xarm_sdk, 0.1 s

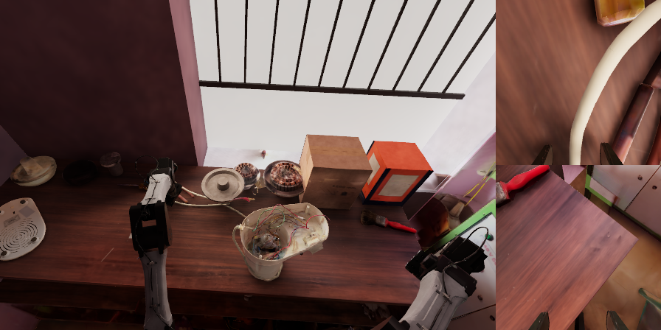R 189 -493 191, 35 -44 -83, -79 -62 0, 45. L 547 367 19, 26 12 -96, 91 -37 20, 38. Camera -77 49 907, 69 -2 -72, 1 -100 3
right.set_servo_cartesian([188.7, -493.1, 190.9, -179.7, -33.9, -52.1])
right.set_gripper_position(416)
left.set_servo_cartesian([547.1, 366.5, 18.7, 168.4, -11.9, 70.4])
left.set_gripper_position(348)

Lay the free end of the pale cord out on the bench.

right.set_servo_cartesian([188.7, -493.1, 190.8, -179.7, -33.8, -52.1])
right.set_gripper_position(423)
left.set_servo_cartesian([548.0, 367.0, 18.8, 167.8, -12.0, 70.5])
left.set_gripper_position(0)
